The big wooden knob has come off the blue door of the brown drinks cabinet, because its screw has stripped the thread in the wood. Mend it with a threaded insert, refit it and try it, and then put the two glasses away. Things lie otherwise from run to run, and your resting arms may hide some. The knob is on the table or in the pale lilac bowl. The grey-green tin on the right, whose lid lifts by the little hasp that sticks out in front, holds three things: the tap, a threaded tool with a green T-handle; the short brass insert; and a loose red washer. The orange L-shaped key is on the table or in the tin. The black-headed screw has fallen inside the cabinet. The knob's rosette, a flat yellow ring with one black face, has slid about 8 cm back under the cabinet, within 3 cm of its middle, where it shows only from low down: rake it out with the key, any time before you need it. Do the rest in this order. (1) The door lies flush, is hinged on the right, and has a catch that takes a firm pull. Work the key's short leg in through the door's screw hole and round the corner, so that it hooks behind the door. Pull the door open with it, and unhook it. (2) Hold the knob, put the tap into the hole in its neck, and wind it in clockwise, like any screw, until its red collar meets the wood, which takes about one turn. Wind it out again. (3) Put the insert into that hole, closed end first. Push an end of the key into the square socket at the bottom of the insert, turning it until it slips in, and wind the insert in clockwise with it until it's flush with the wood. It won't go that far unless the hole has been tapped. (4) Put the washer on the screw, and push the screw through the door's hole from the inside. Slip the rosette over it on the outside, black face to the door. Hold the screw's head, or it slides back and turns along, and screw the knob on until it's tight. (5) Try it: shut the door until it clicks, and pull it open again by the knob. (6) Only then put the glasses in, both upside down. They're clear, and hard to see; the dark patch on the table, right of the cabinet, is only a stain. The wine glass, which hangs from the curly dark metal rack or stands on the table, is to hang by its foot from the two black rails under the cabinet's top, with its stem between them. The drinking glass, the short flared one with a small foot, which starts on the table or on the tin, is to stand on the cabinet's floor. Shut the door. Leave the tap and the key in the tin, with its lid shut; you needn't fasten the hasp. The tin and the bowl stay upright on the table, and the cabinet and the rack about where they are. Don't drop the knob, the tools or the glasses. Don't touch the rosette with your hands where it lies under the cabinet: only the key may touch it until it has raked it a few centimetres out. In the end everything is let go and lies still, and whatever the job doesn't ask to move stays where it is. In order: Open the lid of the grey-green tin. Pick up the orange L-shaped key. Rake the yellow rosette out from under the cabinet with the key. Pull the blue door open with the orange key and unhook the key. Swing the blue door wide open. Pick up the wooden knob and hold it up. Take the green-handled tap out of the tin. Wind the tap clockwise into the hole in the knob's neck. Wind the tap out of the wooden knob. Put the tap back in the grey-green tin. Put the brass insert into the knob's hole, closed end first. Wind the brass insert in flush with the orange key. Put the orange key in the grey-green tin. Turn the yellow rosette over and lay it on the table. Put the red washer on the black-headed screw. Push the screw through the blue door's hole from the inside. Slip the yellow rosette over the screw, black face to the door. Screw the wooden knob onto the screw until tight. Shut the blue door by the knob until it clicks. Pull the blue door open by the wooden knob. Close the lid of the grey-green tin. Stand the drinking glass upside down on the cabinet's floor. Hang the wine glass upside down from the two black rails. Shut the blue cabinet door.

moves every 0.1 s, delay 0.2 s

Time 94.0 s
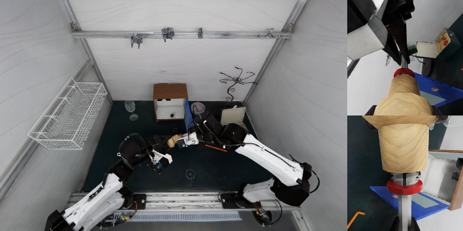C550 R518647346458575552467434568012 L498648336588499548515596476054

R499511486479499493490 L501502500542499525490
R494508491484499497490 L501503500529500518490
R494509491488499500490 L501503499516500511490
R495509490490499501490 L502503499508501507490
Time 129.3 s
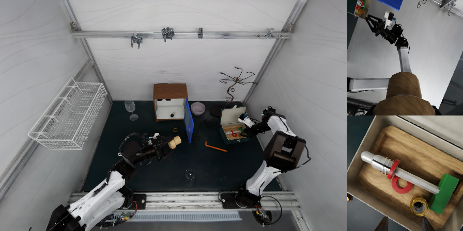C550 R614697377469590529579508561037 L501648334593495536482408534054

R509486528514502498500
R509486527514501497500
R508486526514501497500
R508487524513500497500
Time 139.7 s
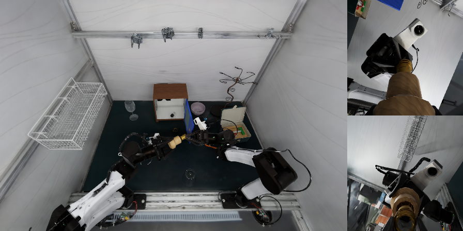C550 R513649342402481498481593532024 L501648334593495536482408534054

hold
hold
hold
R498501500
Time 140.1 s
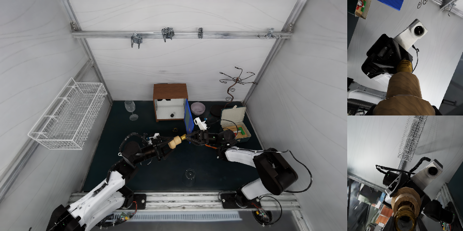C550 R513649342402481498481593532024 L501648334593495536482408534054

R496502499
R496502499
R496502500
R497502501
R497502501
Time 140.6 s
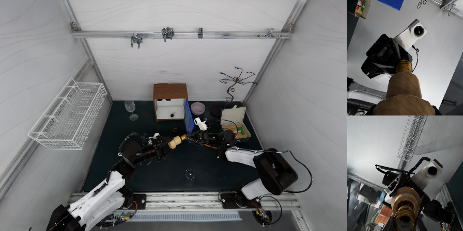C550 R513649342402481498481593533024 L501648334593495536482408534054

R497502501
R497502501
R497502501
R497502501
R496501501
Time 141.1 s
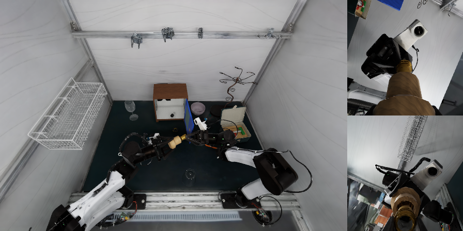C550 R513649342402481498481592534024 L501648334593495536482408534054

R494499501499501500500
R491500500
R488500499
R488500497
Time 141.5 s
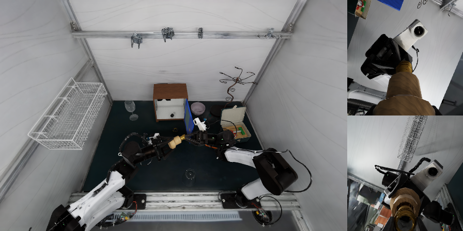C550 R512649341402481498481592533024 L501648334593495536482408534054

R488499497
R489499495
R490499494501499500500
R493499496
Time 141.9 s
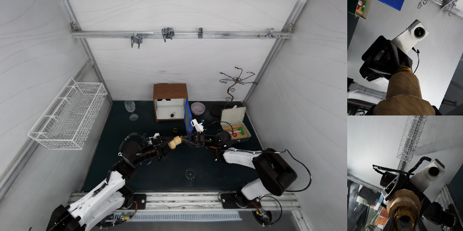C550 R508650340402480499481593533024 L501648334593496536482408534054

R496498496
R496499496
R497499495
R497499495500497499500
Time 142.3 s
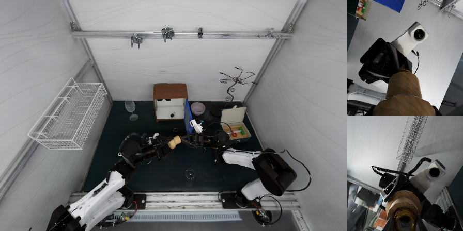C550 R507650340402480501481592534024 L501648334593496537482408534054

R497499496500497499500
R497499496500497499500
R497499496
R498499496
R498499496
R499499496 L501499499
